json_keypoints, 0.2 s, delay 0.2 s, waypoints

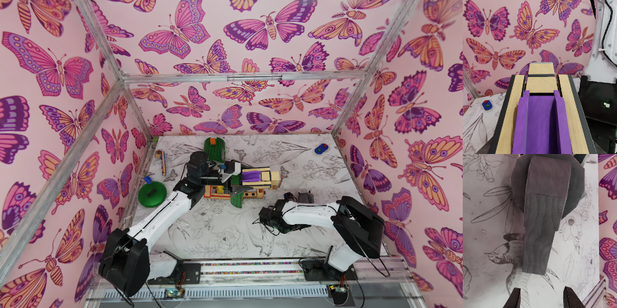R 189 -239 66, 36 -68 -63, -6 -69 72, 35. L 245 10 309, -3 -100 -5, -97 4 -22, 66. Camera -105 73 888, 62 0 -78, -2 -100 -1
{"right": {"points": [145.3, -156.7, 141.9, 190.6, -219.4, 46.1, 187.4, -257.9, 85.9]}, "left": {"points": [248.4, 129.5, 315.1, 202.7, 11.5, 299.2, 286.8, 7.9, 318.3]}}

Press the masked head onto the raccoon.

{"right": {"points": [148.4, -159.6, 137.5, 202.0, -223.1, 46.5, 196.5, -261.3, 87.3]}, "left": {"points": [248.3, 129.5, 315.0, 223.1, 10.6, 303.4, 267.2, 8.8, 313.5]}}
